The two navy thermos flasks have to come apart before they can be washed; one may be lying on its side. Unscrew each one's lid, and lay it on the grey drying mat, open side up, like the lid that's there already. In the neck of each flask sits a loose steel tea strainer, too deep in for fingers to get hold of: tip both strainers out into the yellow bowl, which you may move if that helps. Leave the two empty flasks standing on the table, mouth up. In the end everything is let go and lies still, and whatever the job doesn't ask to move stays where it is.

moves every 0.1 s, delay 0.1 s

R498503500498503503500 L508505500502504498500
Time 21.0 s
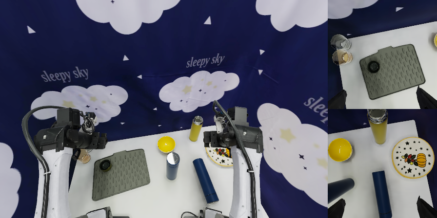C546 R559638333500587549600501500092 L423637332501587549600499499092

R496506499496507506500 L516509499505508495500
R494509499493512511500 L529515498509514492500
R491511499491515514500 L539515496512519489500
R489511501491517516500 L546516494512523488500
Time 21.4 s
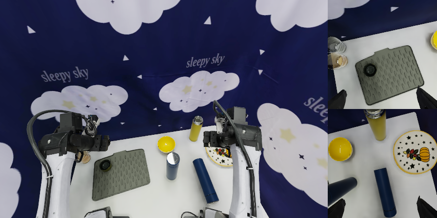C546 R558642332498591541599507490092 L427643332510583555599494492092

R486508502493518517500 L548517494512525487500
R485506502493518518500 L549518495512526487500
R484506501493518518500 L549518494513526486500
R484506502492518519500 L549517493513526486500
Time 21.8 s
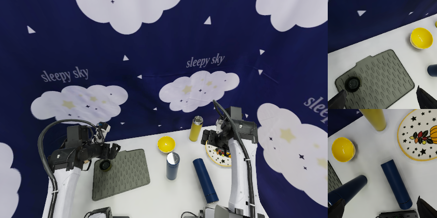C546 R556646332491594533593520470092 L439650332531573561594486469092

R484506502492519519500 L549517491513526486500
R484507502491519519500 L549517490512526486500
R485507502491519518500 L548517489512526486500
R485508501491519518500 L547516489512525487500
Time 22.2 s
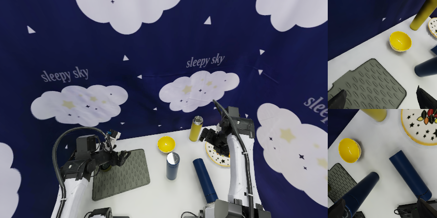C546 R552649332479595525580531449092 L454659332556557560581480444092

R485509500490519519500 L546516487512525487500
R485510500489520519500 L545516486511525487500
R486510500488520519500 L543517484510526487500
R486510500488520519500 L542518483509526487500
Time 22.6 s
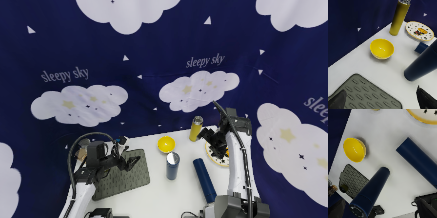C546 R548653332470593520566536434092 L465664331572543555566482427092

R487510500488520519500 L542520482509526487500
R487509500488520519500 L541521481508525487500
R487509501489520519500 L539521480506525488500
R487508502489520519500 L536521479503524489500
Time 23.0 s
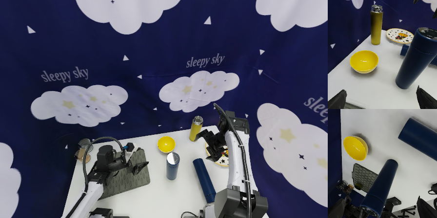C546 R545657331458590515546535418092 L477670329588526541545490411092

R488507504489520519500 L533520478503523490500
R488506504490520519500 L530519478503522491500
R489506504490519518500 L527518479501520492500
R491503503492515514500 L519515482499516495500
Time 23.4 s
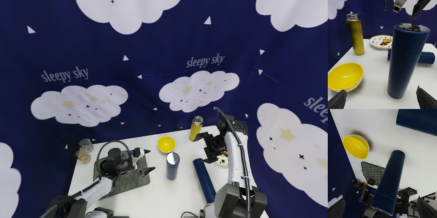C546 R542660331447584513524530408092 L487676327596514524525497403092

R492501504494513512500 L516512483498513496500
R493501504495511511500 L514508485500512496500
R494501503495510510500 L513509486500511497500
R495500503497509509500 L511510487499510497500
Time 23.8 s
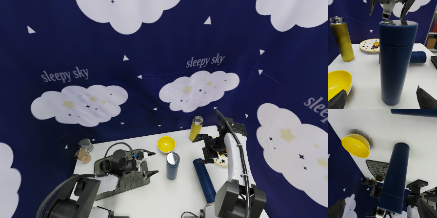C546 R540662331441580513511524404092 L492679324599509514514498401092

R496500504497508508500 L510507488500509497500
R497498503498506507500 L507507489498507499500
R496499503497508508500 L504504490497505500500
R495502503496510510500 L503501491498504500500
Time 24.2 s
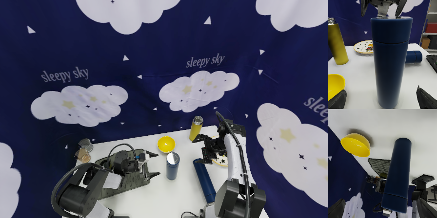C546 R539663331438577514504521402092 L494680323599507510510500400092

R494503503494512512500 L502501492499504500500
R495499502496509509500 L502501493499504499500
R497495502499506506500 L502500493499504499500
R498494503501504504500 L502501494499503500500
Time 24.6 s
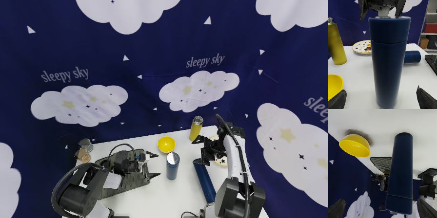C546 R538665331434574515494515401092 L494680322599507508508499400092

R499495502502503503500 L501501496
R499495502502502503500 L500500498
R499495501502501502500
R500495501502501502500
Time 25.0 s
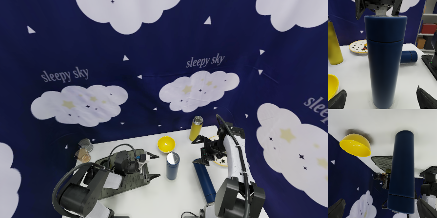C546 R537664332433572516492514401092 L494681321600507506506497400092

R500496501
R500497501
R500498500
hold
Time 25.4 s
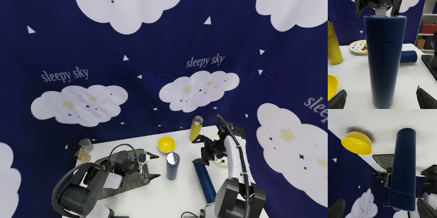C546 R537664332432571517491515402092 L494681321600507506506497400092

hold
hold
hold
L507506500
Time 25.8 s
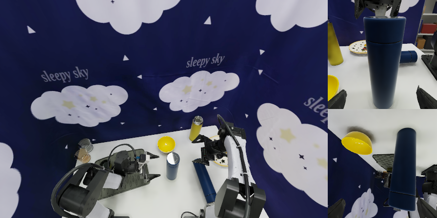C546 R537664332432571517491515402092 L494681321600507506506498400092

L513513500
L518520501
L519525503495497501500
L519522505495496501500
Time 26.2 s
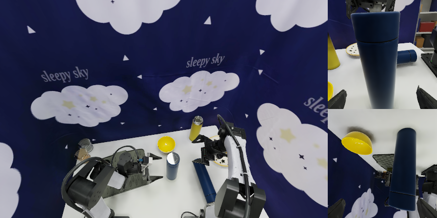C546 R537664332432571517491515402092 L500684319600506503503503400092

L519520506495496501500
L520513509496496500500
L520506511497496500500
L516502513497495500500
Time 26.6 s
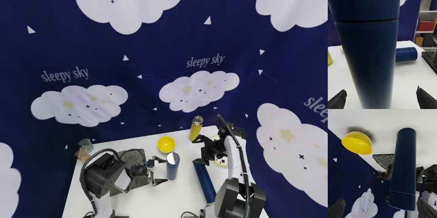C546 R537664332432571517491515402092 L506689318600507502502500400092

L514501512498495500500
L512502511497496500500
L512503511497496500500
L511503511497497500500
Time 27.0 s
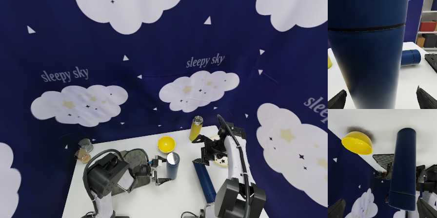C546 R537664332432571517491515402092 L509688319600507504504501400092

L510504510497497500500
L510504509497497500500
L510504508497497500500
L508503509498497500500
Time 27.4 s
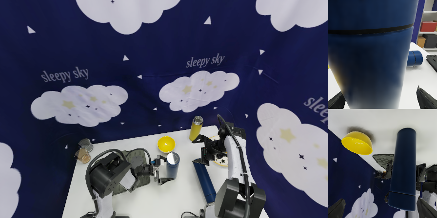C546 R537664332432571517491515402092 L512688319600507504504500400092

L505502509498497500500
L503502509498497500500
L503503508498498500500
L503503508498498500500
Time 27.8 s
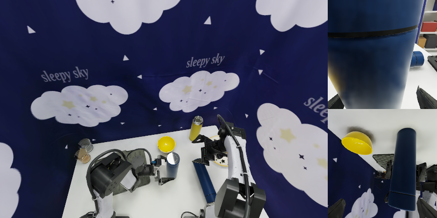C546 R537664332432571517491515402092 L512688320600507505505500400092

L503503508498498500500
L502502506
L502501504
L501500502
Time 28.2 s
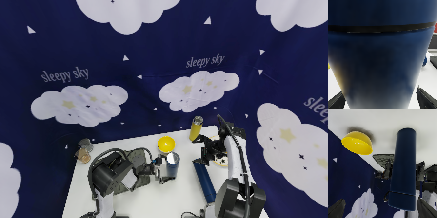C546 R537664332432571517491515402092 L513689322600507506506499400092

hold
hold
hold
L500500499500500500460
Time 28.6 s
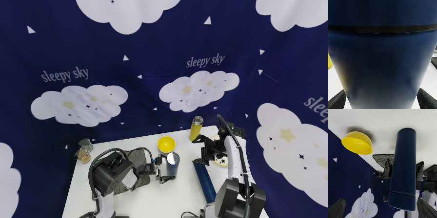C546 R537664332432571517491515402092 L513689322600507506506498400092

L500500499500500500460
L500501500500500500460
L500501500500500500460
L500501500500500500460
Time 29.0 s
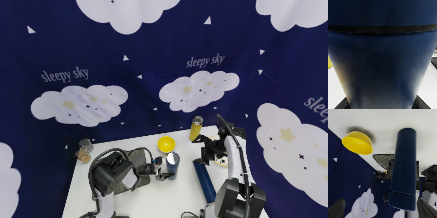C546 R537663332432571517491516402092 L513689322600507506507498400065

L500501500500500500460
R496497501 L500491500
R493494501 L500481500
R490491500 L497473503504495504490
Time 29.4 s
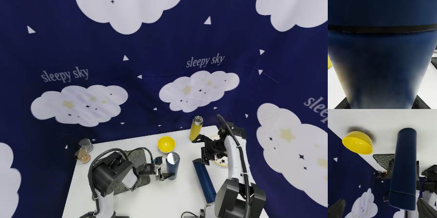C546 R538663332432571518491517402092 L513689322599509507507496400065

R487490500 L495468504510491507490
R483488500 L490465511517487509490
R481487499 L486463518524486510490
R480486499 L483466525526485511490
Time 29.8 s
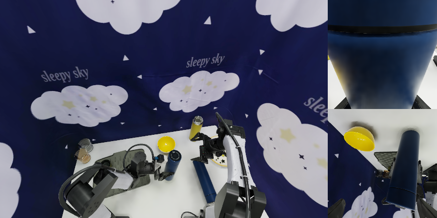C546 R534659333432571519492518402092 L510686322595525516518496402065

R480486499 L482466530527485512490
R480486500 L482465535527485512490
R479486500497501500500 L481464536527485513490
R479487501 L480464536526485513490
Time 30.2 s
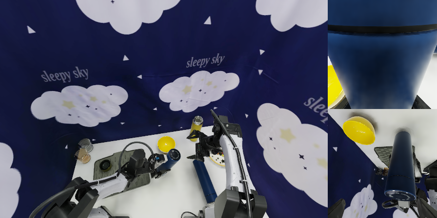C546 R528654333432571518493518402092 L504685328586540533530513405065

R480488501 L479464535525485513490
R486493501497502501500 L485464529521489508490
R487494502 L487464526520491507490
R486495503 L488465523518492507490
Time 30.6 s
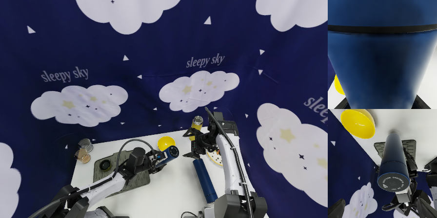C546 R524651334433572518492517402092 L499684334574548548537530412065

R485495503 L488465522517492507490
R488497503 L491463520517493504490
R489497502 L493463518516494503490
R489497503 L494464516515495503490
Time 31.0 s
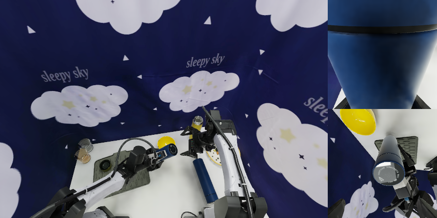C546 R521649334432571518491517402092 L495684338564552556540540418065

R488498503 L495463514515495504490
R489499504 L497462513515495503490
R489500504 L497461513515495503490
R491501503 L498463512513497501490
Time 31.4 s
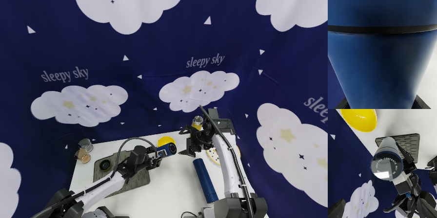C546 R519647335432571519491518402092 L493683340557554562540548422065

R493503503 L500465510512498499490
R495504502 L502465508510500497490
R495504502 L503466506510500496490
R495505502 L504465506509501495490
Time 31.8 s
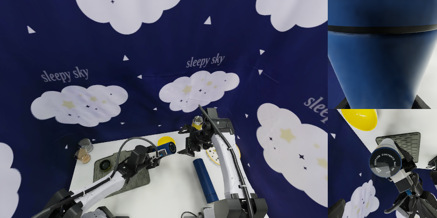C546 R518646335433571519491518402092 L491682341554554565540551424065

R495505502 L504466506509501495490
R496504502 L504470505508501495490
R498504502 L502482503505501497490
R499502501 L501494501
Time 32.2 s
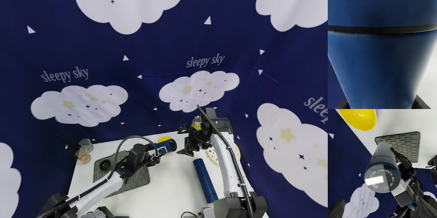C546 R517647335432572518491516402092 L492675343556547568542555427065

hold
hold
hold
hold
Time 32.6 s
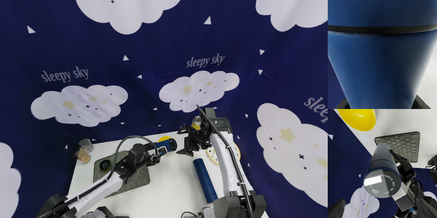C546 R517647336432572517491515402092 L493674343556547568541555428065

hold
hold
hold
hold
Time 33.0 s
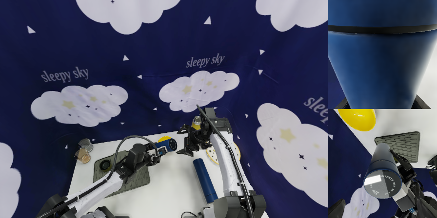C546 R517647336432572517491515402092 L493674343557547568541555427065

R496505501
R492510503
R490515501
R490520497496501500500
R491520496496501500500
